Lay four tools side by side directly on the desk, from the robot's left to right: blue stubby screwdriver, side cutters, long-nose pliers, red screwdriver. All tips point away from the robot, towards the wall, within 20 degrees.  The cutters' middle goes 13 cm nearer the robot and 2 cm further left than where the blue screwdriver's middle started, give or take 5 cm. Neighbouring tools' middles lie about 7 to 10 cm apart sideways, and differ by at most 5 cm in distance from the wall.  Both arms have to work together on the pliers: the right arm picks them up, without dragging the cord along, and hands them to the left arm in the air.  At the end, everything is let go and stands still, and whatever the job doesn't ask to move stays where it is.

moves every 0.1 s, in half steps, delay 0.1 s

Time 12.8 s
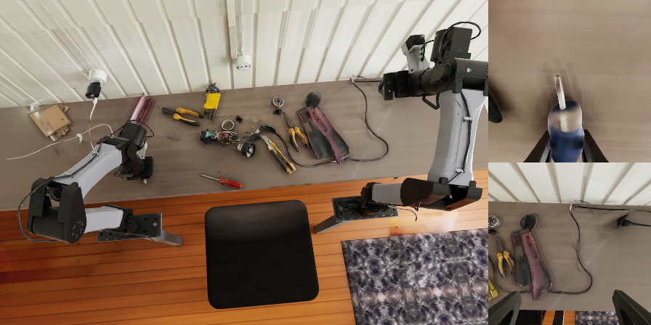C571 R599677368494588546599500513092 L406749322500600497599500510029

L501494508
L501494506
L501494506
L501494506
L501494506
L501494506
L502496504
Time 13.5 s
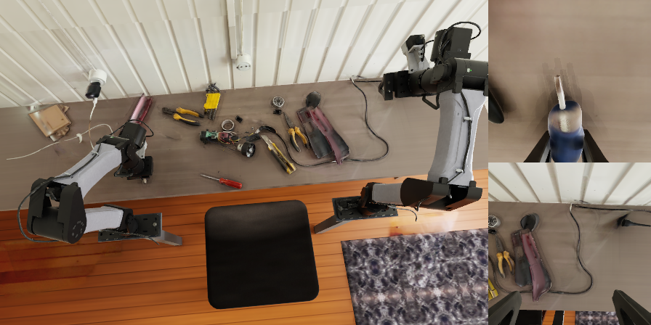C571 R599677368494588546599500513092 L406749322500600498599500510029

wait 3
L500504498
L500508500
L500508498500500500514
L500508498500500500514
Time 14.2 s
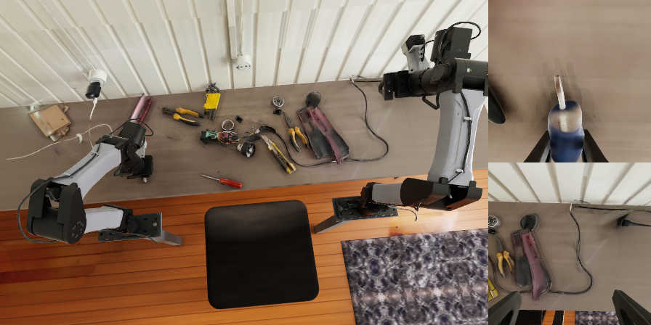C571 R599677368494588546599500513092 L407749323500600499599500510029

L500508496500500500513
L498508496
L499508494
L499508494
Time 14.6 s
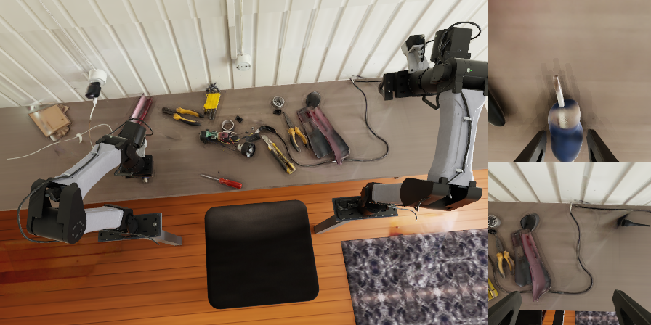C571 R599677368494588546599500513092 L407749324501600500599499510041

L499476492
L499444490
L509414507496488502500
L521398528496478502500
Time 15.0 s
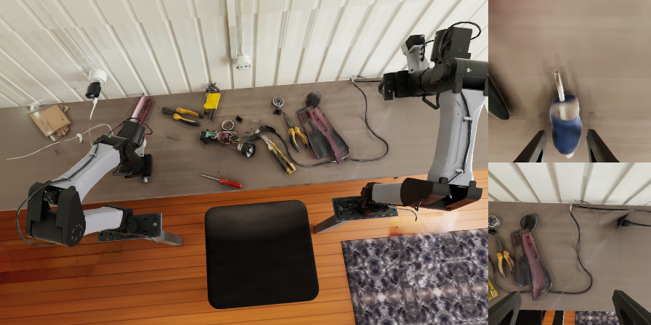C571 R599677368494588546599500513092 L407745324501600502599499510041

L534430542492462501500
L542472541486452502500
L529504515482460502500
L531508526486454502500
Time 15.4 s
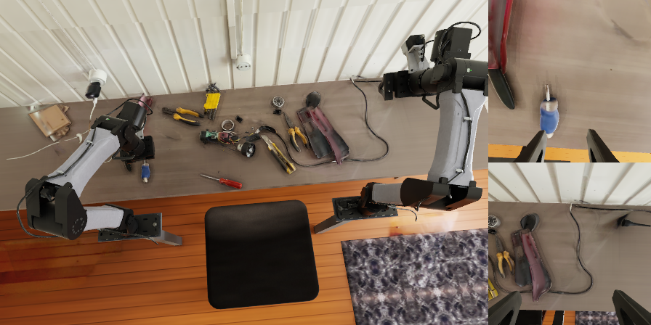C571 R599677368494588546599500513092 L412734334501600505597497524041

L538502542490448501500
L534500540492460501500
L537502544494456501495
L541504547494450501495
